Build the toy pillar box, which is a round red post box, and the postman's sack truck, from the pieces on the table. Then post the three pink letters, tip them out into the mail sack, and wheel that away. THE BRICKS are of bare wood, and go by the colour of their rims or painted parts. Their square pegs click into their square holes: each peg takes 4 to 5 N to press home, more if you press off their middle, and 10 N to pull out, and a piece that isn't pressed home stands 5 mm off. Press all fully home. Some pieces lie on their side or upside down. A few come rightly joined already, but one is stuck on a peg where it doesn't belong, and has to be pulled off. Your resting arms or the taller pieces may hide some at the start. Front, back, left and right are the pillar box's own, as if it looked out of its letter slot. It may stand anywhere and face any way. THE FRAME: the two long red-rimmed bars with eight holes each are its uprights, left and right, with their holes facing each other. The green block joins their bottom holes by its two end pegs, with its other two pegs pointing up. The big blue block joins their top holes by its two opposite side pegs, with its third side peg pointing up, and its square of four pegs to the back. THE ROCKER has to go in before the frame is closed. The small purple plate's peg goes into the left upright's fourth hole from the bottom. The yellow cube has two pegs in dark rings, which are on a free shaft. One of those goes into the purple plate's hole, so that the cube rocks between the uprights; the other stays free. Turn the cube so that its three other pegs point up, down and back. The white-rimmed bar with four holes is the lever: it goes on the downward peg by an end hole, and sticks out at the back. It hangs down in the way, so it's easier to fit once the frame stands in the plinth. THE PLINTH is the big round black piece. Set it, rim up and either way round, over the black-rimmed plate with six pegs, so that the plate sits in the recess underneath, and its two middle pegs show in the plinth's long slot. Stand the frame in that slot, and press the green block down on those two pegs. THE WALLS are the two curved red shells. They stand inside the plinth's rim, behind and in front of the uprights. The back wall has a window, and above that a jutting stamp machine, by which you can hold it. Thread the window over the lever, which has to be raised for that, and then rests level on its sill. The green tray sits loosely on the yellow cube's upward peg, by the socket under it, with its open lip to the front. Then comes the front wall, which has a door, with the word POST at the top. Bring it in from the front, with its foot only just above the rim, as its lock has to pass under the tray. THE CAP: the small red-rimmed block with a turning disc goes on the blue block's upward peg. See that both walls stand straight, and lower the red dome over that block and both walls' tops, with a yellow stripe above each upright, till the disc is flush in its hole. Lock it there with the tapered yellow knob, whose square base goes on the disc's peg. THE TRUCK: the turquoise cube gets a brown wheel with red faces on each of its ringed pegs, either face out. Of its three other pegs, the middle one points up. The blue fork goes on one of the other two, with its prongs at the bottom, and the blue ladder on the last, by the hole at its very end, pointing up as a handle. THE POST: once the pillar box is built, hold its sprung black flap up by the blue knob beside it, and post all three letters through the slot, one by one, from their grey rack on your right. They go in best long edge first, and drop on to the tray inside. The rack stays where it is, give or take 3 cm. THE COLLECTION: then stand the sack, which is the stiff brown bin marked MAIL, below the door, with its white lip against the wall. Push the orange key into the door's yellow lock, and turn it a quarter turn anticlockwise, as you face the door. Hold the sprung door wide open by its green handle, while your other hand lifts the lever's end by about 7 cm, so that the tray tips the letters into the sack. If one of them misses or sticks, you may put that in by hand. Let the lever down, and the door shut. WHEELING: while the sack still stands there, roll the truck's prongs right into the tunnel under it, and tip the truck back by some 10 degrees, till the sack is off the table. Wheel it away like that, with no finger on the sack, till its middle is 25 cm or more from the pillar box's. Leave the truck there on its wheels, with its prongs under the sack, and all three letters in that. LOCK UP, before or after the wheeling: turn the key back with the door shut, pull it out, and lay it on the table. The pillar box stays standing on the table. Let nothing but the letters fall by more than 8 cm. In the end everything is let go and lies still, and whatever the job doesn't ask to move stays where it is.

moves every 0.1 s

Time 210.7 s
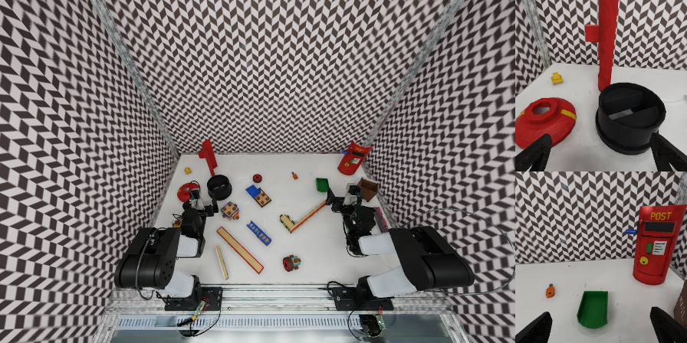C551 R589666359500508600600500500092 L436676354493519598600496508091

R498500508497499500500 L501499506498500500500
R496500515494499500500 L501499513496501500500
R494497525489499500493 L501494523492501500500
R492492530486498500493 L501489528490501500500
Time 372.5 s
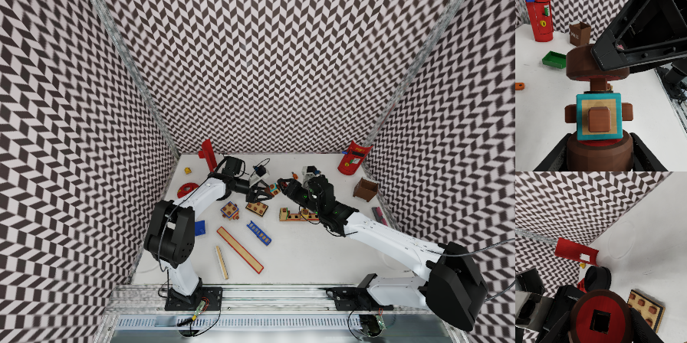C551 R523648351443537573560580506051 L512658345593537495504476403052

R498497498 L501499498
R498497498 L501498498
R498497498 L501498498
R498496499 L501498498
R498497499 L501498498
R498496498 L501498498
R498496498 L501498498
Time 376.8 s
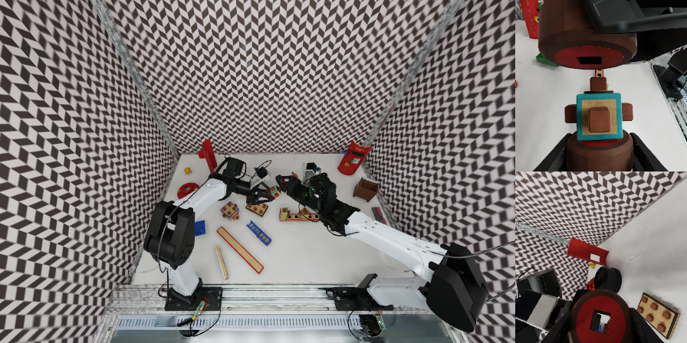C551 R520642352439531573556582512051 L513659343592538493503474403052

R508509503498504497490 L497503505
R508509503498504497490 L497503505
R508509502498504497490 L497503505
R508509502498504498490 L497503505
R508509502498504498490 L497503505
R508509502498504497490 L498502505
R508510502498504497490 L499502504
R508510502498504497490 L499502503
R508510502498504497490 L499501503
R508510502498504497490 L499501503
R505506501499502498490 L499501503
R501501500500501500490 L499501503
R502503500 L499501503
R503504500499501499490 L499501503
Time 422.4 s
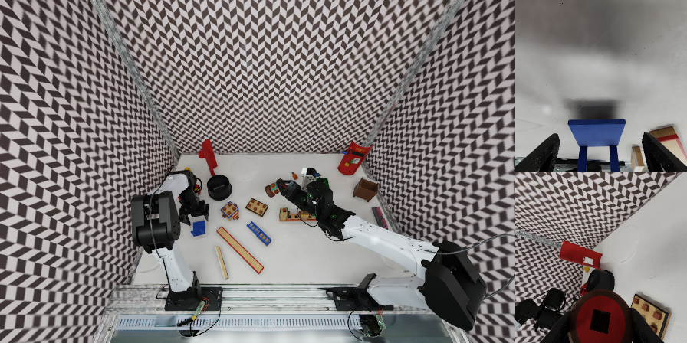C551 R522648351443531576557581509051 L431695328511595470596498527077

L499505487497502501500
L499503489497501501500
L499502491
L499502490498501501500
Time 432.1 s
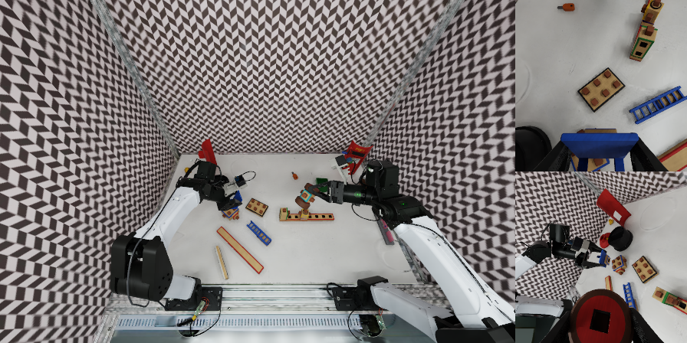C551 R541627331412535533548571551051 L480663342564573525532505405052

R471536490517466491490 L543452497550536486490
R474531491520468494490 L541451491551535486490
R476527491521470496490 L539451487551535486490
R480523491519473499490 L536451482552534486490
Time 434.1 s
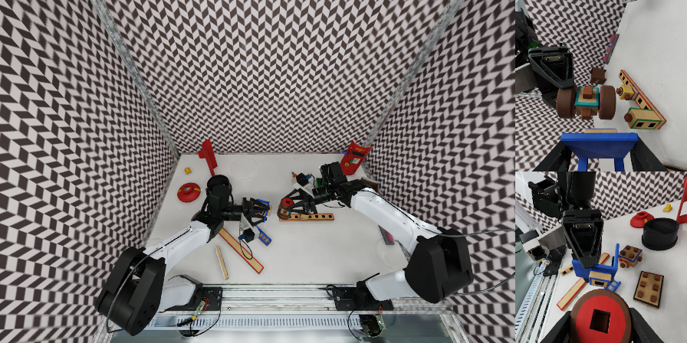C551 R523648328408538492501523597051 L508656322597523510482593467052

R497506490494494502490 L505493502504499497490
R498506490494495502490 L503493502504499497490
R498505490493496502490 L501494502504499497490
R498504490493496502490 L500494502504499498490
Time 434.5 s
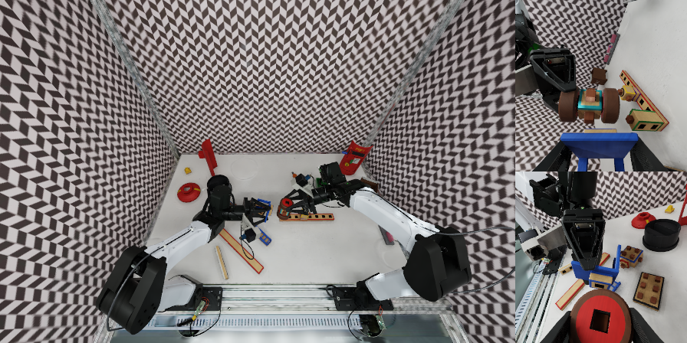C551 R523649328408538491499521598051 L509656322597522510482593468052

R499504490492496502490 L500494502503499498490
R499504491492496502490 L500495501503499498490
R499504491492497502490 L500495501503499498490
R499504491492497502490 L500495501503499498490
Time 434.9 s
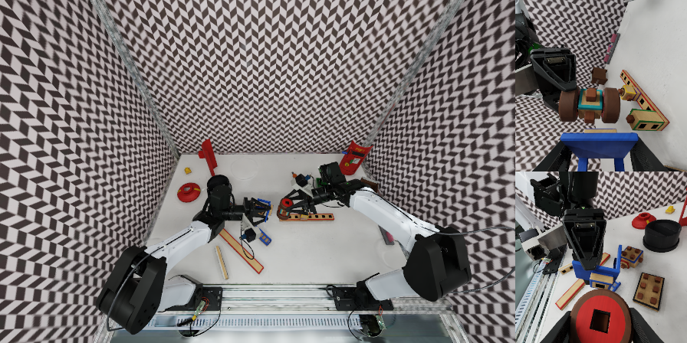C551 R523649328408538491499520598051 L509656322597522510482593468052

R499504491492497502490 L500495501503499498490
R499504491492497502490 L500495501503499498490
R499504491492497502490 L500495501503499498490
R499504491492497502490 L500495500503500498490
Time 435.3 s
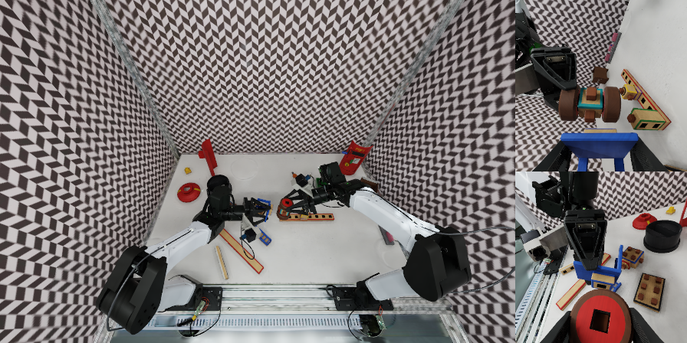C551 R523648328408537490498521598051 L509655322597521511483594469052

R499505492492497501490 L500495500
R500505493493498501490 L500496500
R500503495495499500490 L500497499
R500501496 L500497499
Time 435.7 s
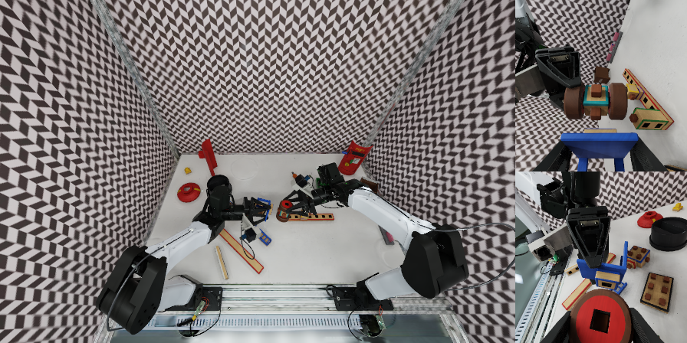C551 R523649327407535487496526597051 L509655322597521511484594470052

R500502497 L500497499
R500501497 L500498499
R501502497 L500498499
R501502497 L500498499
R501502497 L500498499
R501502497 L500498499
R501502497 L500498499
R501502498 L500498499
R500501498 L500498499
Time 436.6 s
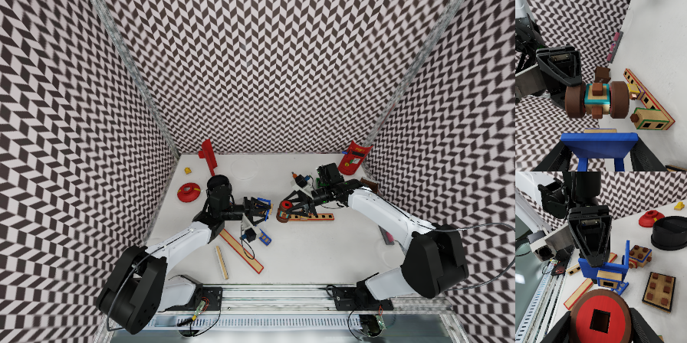C551 R523649326407535486496527596051 L509655322597520512484594471052

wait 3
L501499500
L502499500501501500490
L504498501502503501490
L505498502502504501490
L506498502502504501490
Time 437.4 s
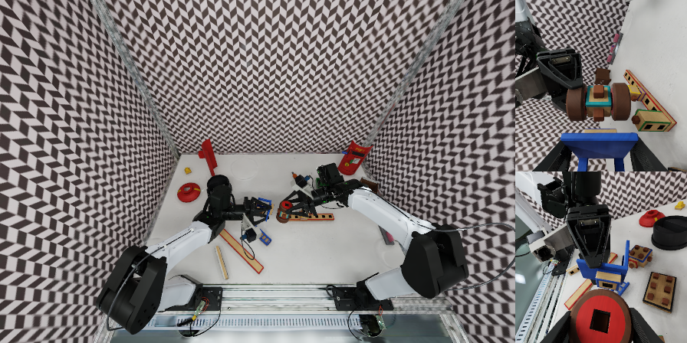C551 R523649326407535486496527596051 L510654322597520510483595472052

L506499502501503501490
L506501501
L506501502
L505501503
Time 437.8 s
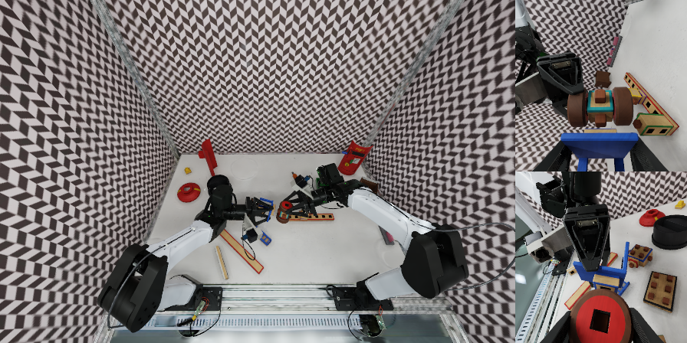C551 R523650326407535486496528596051 L511654321598520508483595473052

L504501504
L503500505
L503500505
L502500506
L502500506
L502500506
L502500506
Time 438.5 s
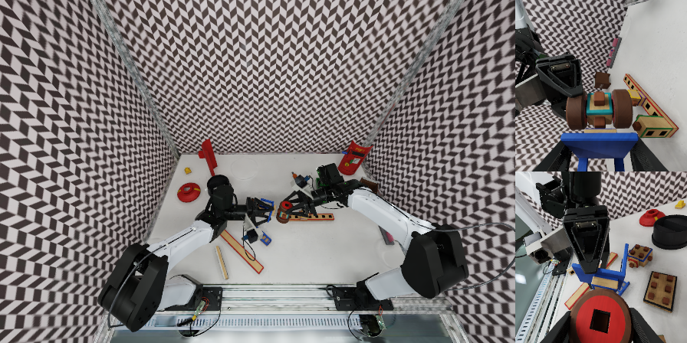C551 R523650326407535486496528596051 L512654321598520507482595473052

L502500506
L502500505
L501501503
hold
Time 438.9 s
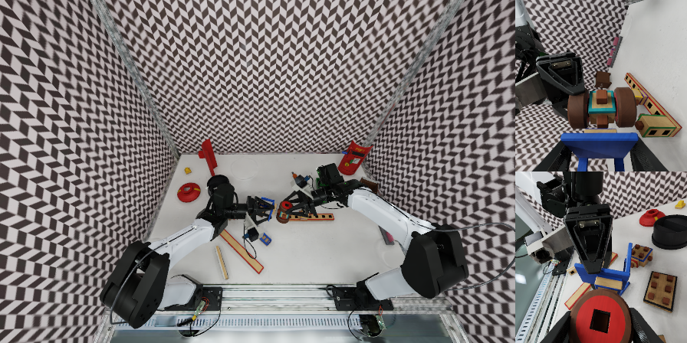C551 R523650326407535486496528596051 L512654322598521508482595473052

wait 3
L501501500
hold
L502500499
L502500499
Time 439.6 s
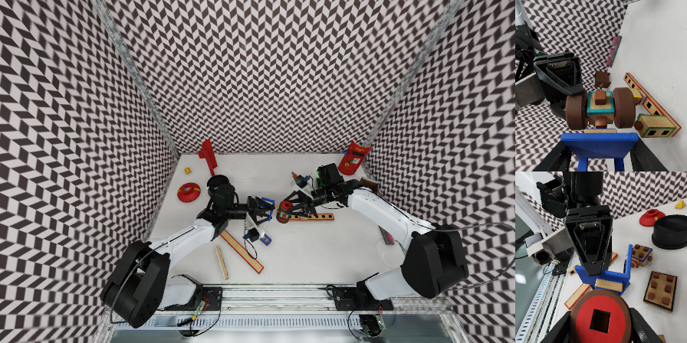C551 R523650326407535486496528596051 L513654322597521508482595473052

L502500500
L502501500
hold
hold
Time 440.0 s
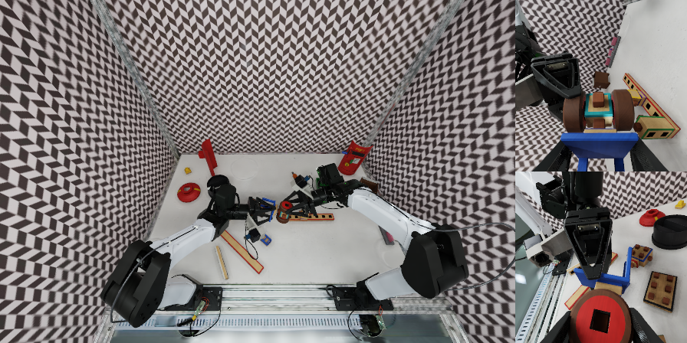C551 R523650326407535486496528596051 L513655322597522508481594473052

hold
hold
hold
hold
hold
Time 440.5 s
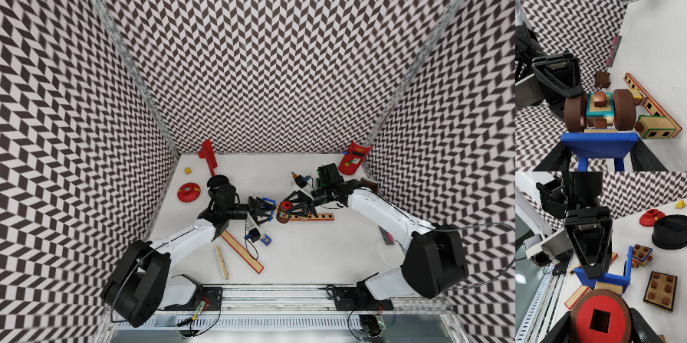C551 R523650326407535486496528596051 L513655322597521508482595473052

hold
hold
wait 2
L499502499
L499502499500499499490
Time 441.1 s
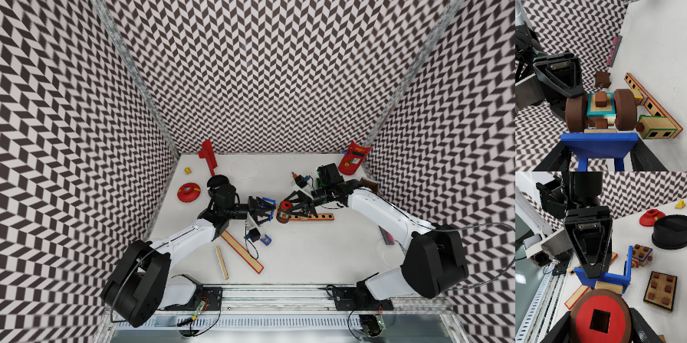C551 R523650326407535486496528596051 L513654322598521508482595473052

L499502499500498498490
L499502499
L499501499500498498490
hold
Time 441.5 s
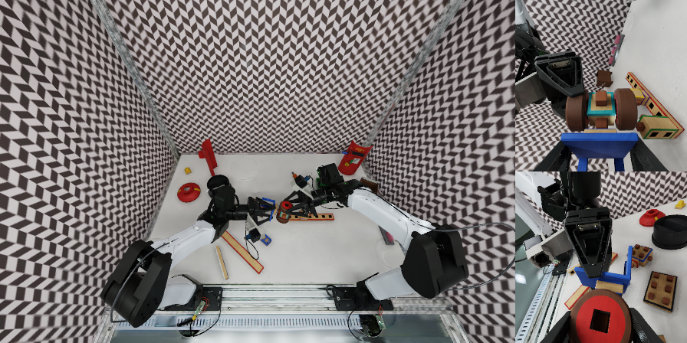C551 R523650326407535486496528596051 L513654322598519510484595473052

hold
hold
hold
hold
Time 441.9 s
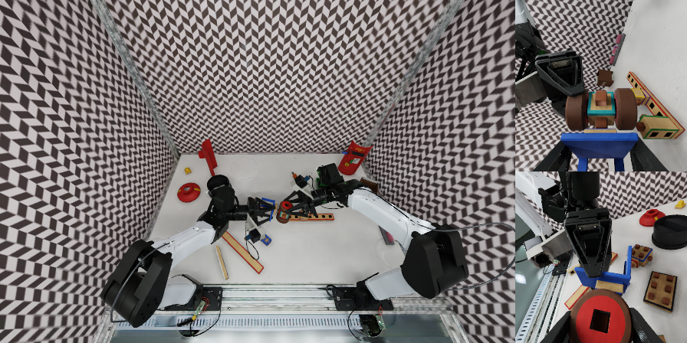C551 R523650326407535486496528596051 L513655322598518510485595473052

hold
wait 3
L501499500
L502499499
L503499499
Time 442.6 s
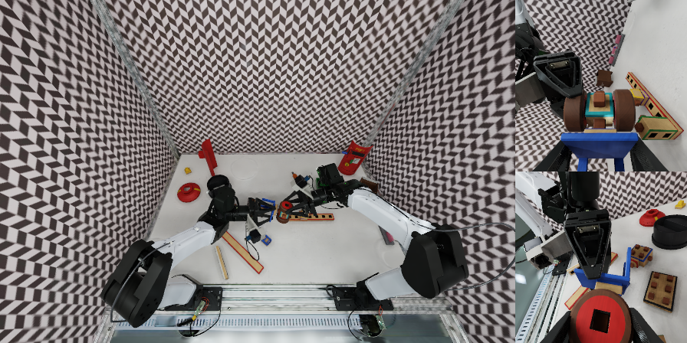C551 R523650326407535486496528596051 L513655322598519510485595473052

L503499499
L503499500501501500490
L502499500
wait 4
R499499500 L506500498
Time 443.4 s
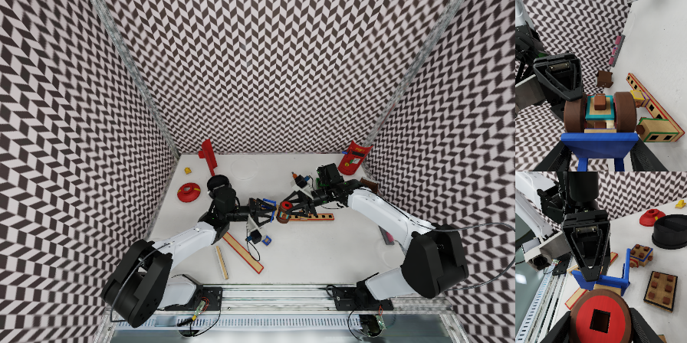C551 R523650326408535486496528596051 L514655321598518510485595473052

R498498500501499501490 L511501496499500500490
R497496500502499502490 L511501494499501499490
R495494501504498503490 L509500492498503499490
R495493501505498503490 L507499491499504499490
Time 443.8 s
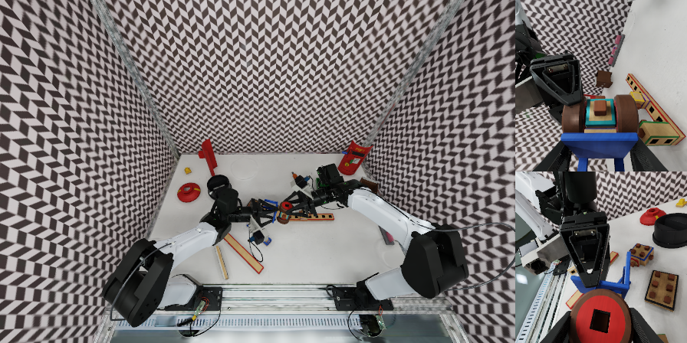C551 R523650326408536486496529596051 L516655321598519511485595473052

R493491501506497504490 L508498489499506498490
R492489501507497504490 L508499486499507498490
R492488502507497505490 L508499486499507498490
R491487502508496505490 L509499484499509498490
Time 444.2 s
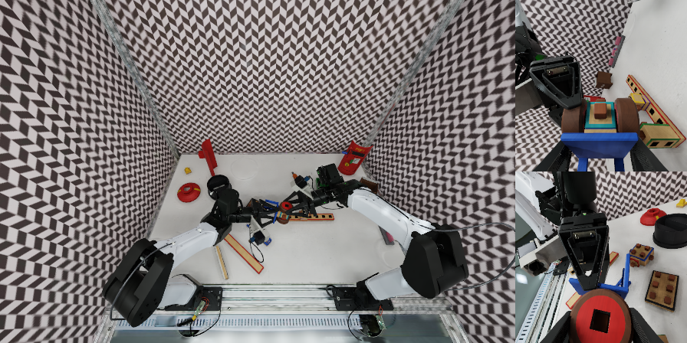C551 R523650325408535486496528596051 L517655320598519510485595472052

R489485502509496506490 L510498481499510498490
R489484502509495507490 L510498480499511498490
R489484502509495506490 L510498480499511498490
R489484502509496506490 L510498480499510498490
R489484502509496506490 L510498480499510498490
R489484502509496506490 L510498480499510498490
R489484502509496506490 L510498480499510498490
R489484502509496506490 L510498480499510498490
R489484502509496506490 L510498480499510498490
R489484502509496506490 L510498480499510498490
R491488501507496505490 L508499483499509499490
R493491501505497504490 L507499486499507499490
R496494501503499503490 L504499490500505499490
R498495502502499502490 L503500494500503500490
R499497502501500501490 L502500496500502500490
R500498503 L501500498500501500490
R501500502500501500490 L499500501500500500490
R503501502499501499490 L498500503500499500490
R504503502498502499490 L497500505500497500490
R504503501497502498490 L496501506500497500490
R504503502498502499490 L497501506
R503503501498502499490 L497501505
R503503502 L498501505
R503503501 L497501505
R504503502498502498490 L498500505
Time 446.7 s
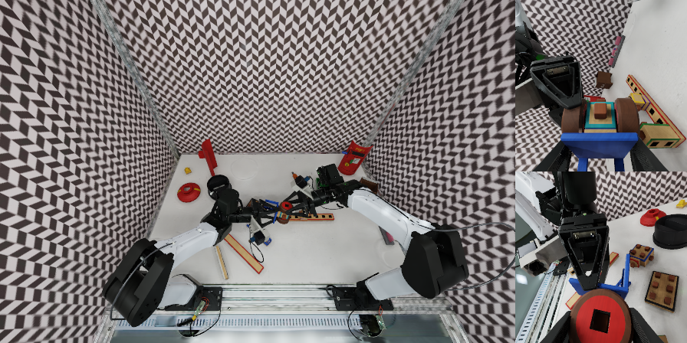C551 R523650325407535486496529596051 L517655320598519510485595472052

R504503501498502498490 L498500504
R504503502498502498490 L498500504
R503503502 L497501505
R503503502 L497501505
R503503502 L497500505
R504503502 L498500504
R504503502 L498501504
R503503501 L498500504
R503503501 L497500505
R503503501 L497501505
R503503501 L498500505
R503503501 L498500504
R502503501 L498500504
R502503501 L497501505
R502503501 L497501505
R502502501 L498501505
R502503501 L498500504
R502503501 L498500504
R502502501 L497500505
R502503501 L497500505
R502503501499501498522 L498500504
R502502501499501498522 L498500504
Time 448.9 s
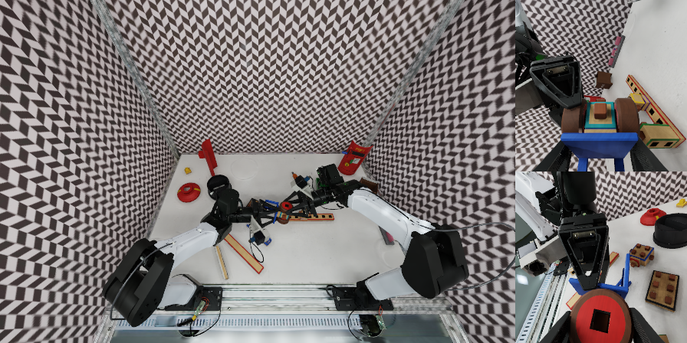C551 R523650325407535486496529596052 L517655320598519510485595472052

R502502501499501498519 L498500504
R501501502 L497500504
R500501503 L497500504
R500500504 L498500503
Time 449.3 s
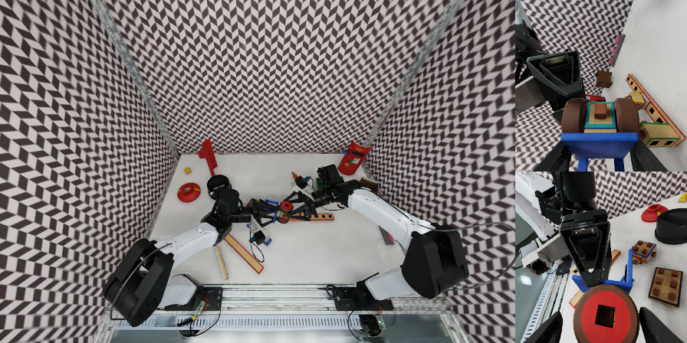C551 R523651325408536485497532595072 L516655321598519511485595472052

R500500504 L498500503
R500500504503501500500 L498500503
R500500504503501500500 L498500503
R500500504 L498500503
R500500504 L498500503
R500500504503500500500 L497500503
R500500503503500500500 L498500503
R500500503 L498500503
R500500503 L498500503
R500500503 L497500503
R500500503 L498500503
R499500502 L498500503
R499500502 L498500503
R499500502 L498500502
R499500503 L498500502
R499500503 L498500503
R500500502 L498500502
R499500502 L498500502
R499500502 L498500503
R499500502 L498500503
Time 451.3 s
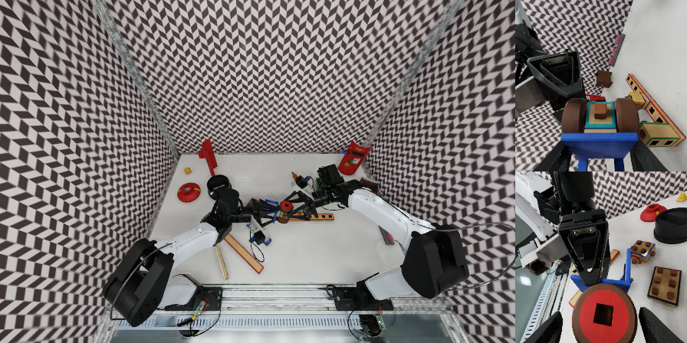C551 R523651325408536485497532595072 L516655321598519511485595472052

R500500502 L498500503
R500500502 L498500502
L498500502
L498500502
L498500502
L493495501
R500500500500500500500 L488491501500500500490
L478483499
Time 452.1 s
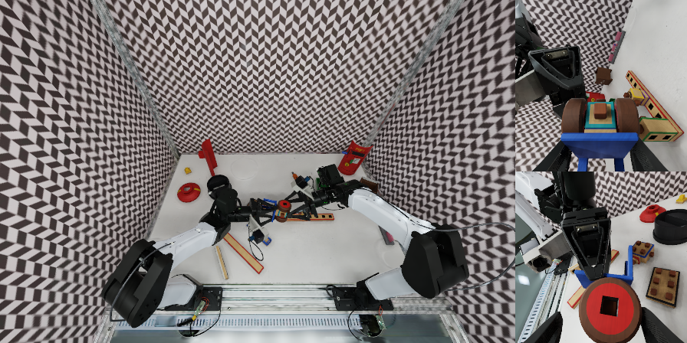C551 R523651325408536486497531595072 L514655322597520514485594471052

L472475495
R503498500 L467464497497499500490
R506497501 L464457500492496501490
R510495501 L467456507485490502490
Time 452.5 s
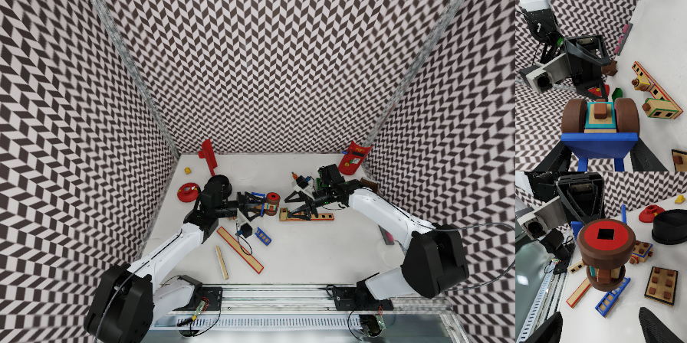C551 R524651326408536486498530595072 L504647324596520519487594469052

R512493501 L470461511478486502490
R513490501500499501500 L473469511472482502490
R515490500 L471474512468479501490
R510490502497497500500 L468474509468476500490
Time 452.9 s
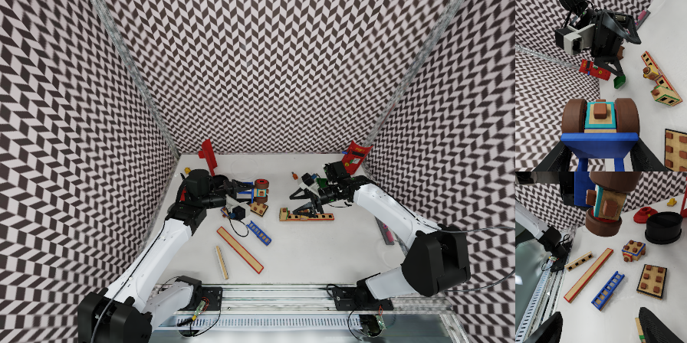C551 R529648328408538489500527596072 L494632331591526533495585447052

R506491504494497498500 L466472506469474500490
R495494505490496494500 L465471500470474499490
R488497503487497491500 L463472495471473498490
R481500504485498486500 L462475489471472496490
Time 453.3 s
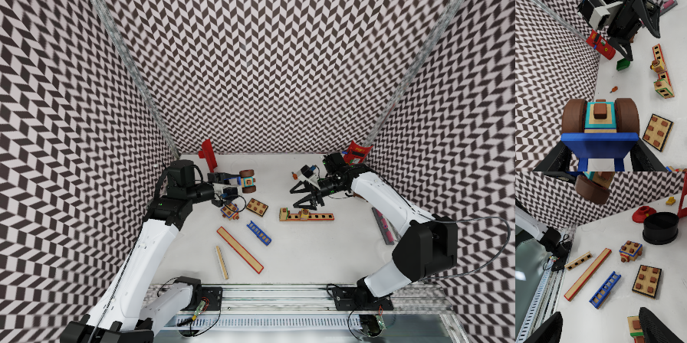C551 R528644332410542486498529596072 L483622333580535549514569429052

R477503504484499483500 L462477484471472495490
R474506507482501478500 L464483480472472495490
R472509507480503475500 L465489479473471494490
R468513504479506470493 L469504480473471494490
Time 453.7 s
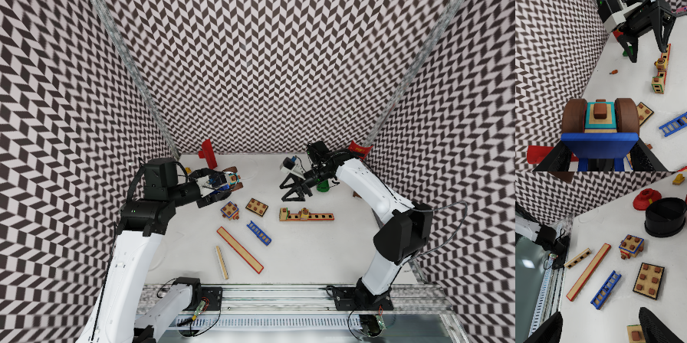C551 R518643337419555480503537593070 L472616329566544561539549422052

R466517500479508465493 L471516484474470493490
R467524493480511462493 L473524487476469493490
R471530487482513460500 L473528490478469493490
R483547475484516458494 L471531491480468493490
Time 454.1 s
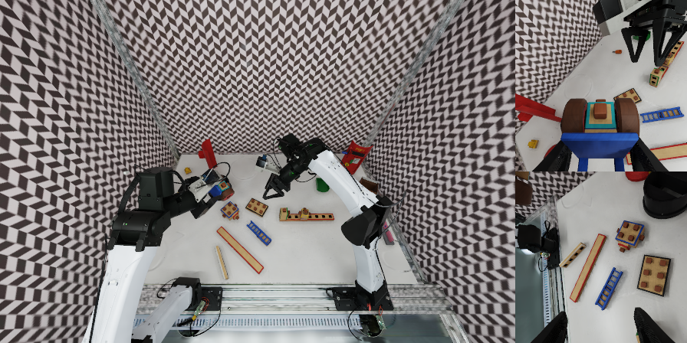C551 R503646337438575477520543588062 L464622326551555566564528428052

R491559469487517457495 L471530492482467493490
R501566465492518459500 L471527491485467493490
R503566468497518462500 L471524491487468493490
R507560475503517467500 L473520491490471494490
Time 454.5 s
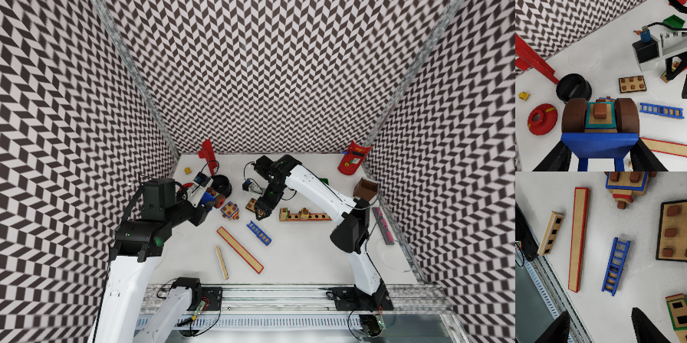C551 R501667323470592474546538580058 L456632323533564570585512449052

R506541482509516474500 L476517492491474494490
R505527488513514481500 L479514493493477495490
R505519490513512485500 L481512493495479496490
R505515492513511488500 L483510493497482497490
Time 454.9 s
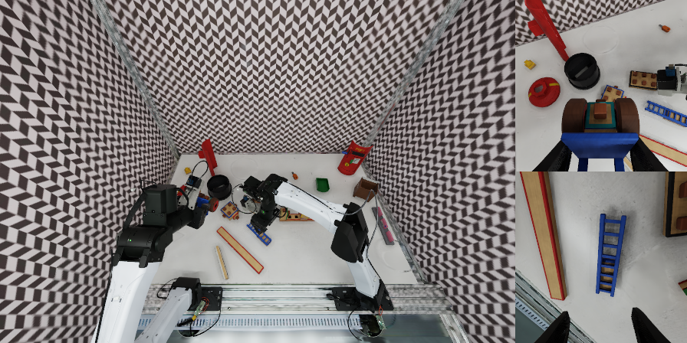C551 R502679316490598483560520578058 L450637322520568571595504470052

R505514493512510489500 L485509493497484498490
R506512494511509491500 L487506494498487498490
R506510494510508492500 L489505494498489499490
R506507495509507494500 L491505494499491499490
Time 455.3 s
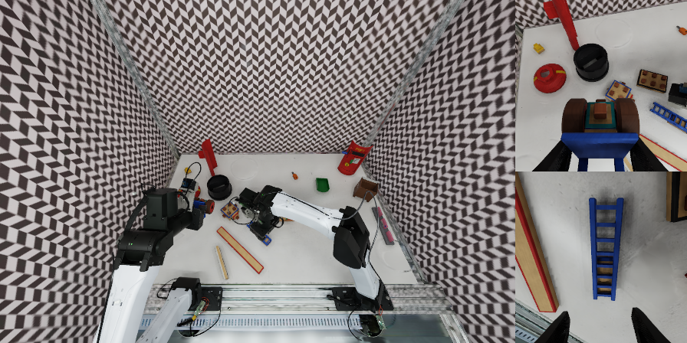C551 R504684313498600490565509575058 L447640321513569571598501481052

R505505496509506495500 L491504494499491499490
R504504497507504496500 L492503495500493500490
R503505499506503497500 L493502496500494500490
R502504500504503499500 L494502496500495500490
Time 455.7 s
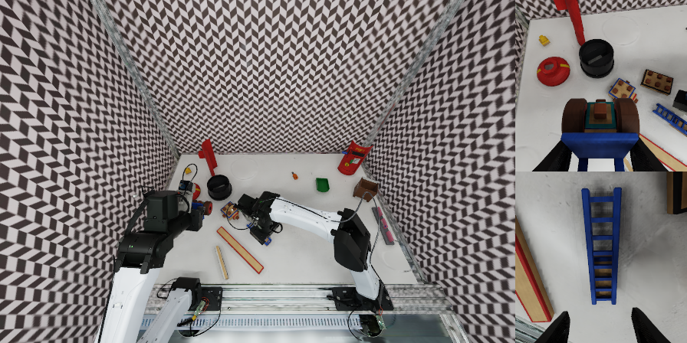C551 R505687312502600496568502574058 L445641320509570571599499488052

R502505500503502499500 L495501496500495500490
R502503500503502499500 L496501496500496500490
R502502500503502499500 L495501496500496501490
R502503500 L496501496500497501490
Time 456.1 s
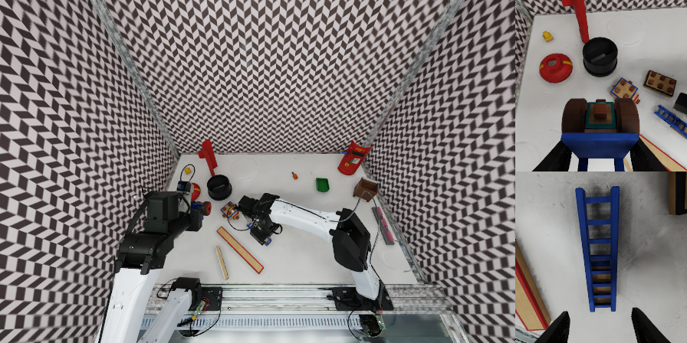C551 R505690312502600497569501573058 L444642319506571571600498493052

R502502499 L496501496500497501490
R502501499 L497500497
R503500498 L498499497
R503499498 L499499497
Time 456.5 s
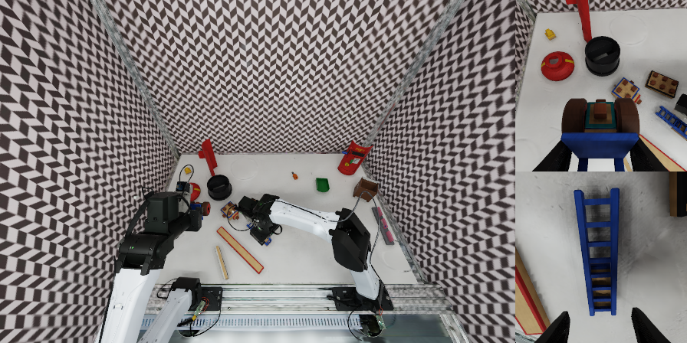C551 R505691313501600497569501573058 L443642319505571571600497495052

R503498498 L499499497
R503498498 L499499497
R503498498 L499499497
R503498498 L499499497
R503498498 L499499497
R503498498 L500499497
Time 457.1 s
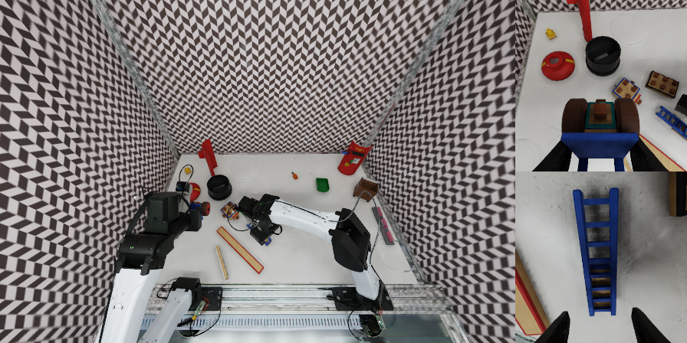C551 R505691313502600498569500572058 L443642319505571571600497496052

R503498498 L500499497
R502498498 L499499497
R502498499 L499499497
R502498499 L500499497
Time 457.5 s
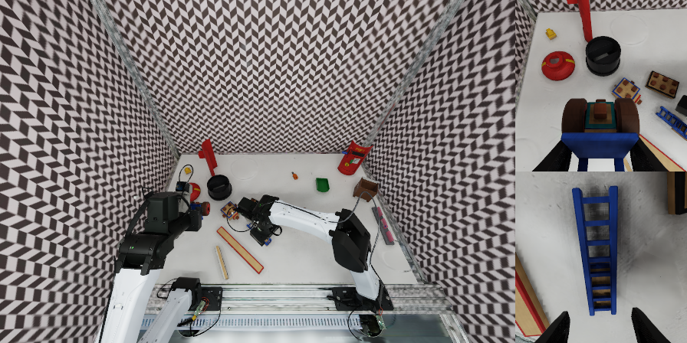C551 R505691312502600499570499572058 L443642319505571571600497496052

R502498499 L500499497
R502499499 L500499497
R502499499 L500499497
R502499499 L500499497
R502499499 L500499497
R502499499 L500499497
R502499499 L500499498
R502499499
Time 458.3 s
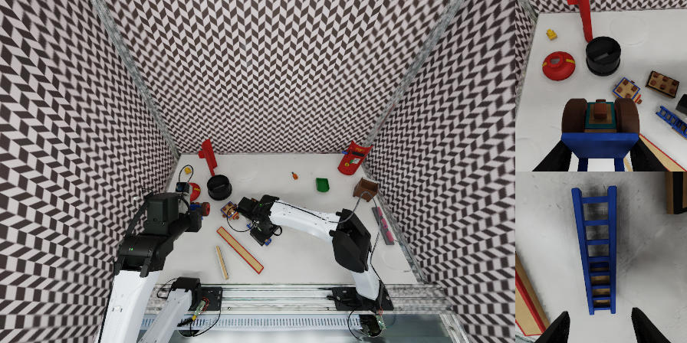C551 R505690312502600499570499572058 L443642318504570571600498496052

hold
hold
hold
R501502501
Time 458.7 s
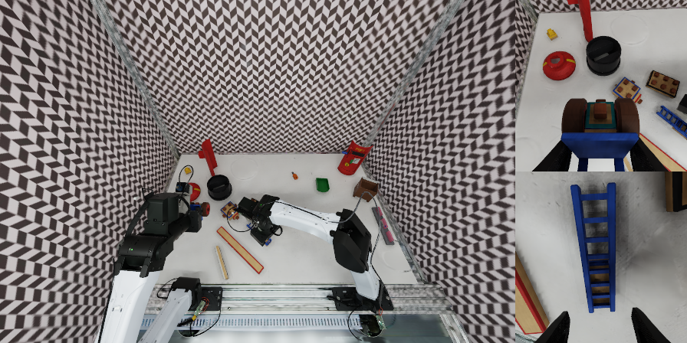C551 R505690312503600499570499572058 L443642318504571571600498496052

R500504501
R501507502
R501510502499500501500
R500513503
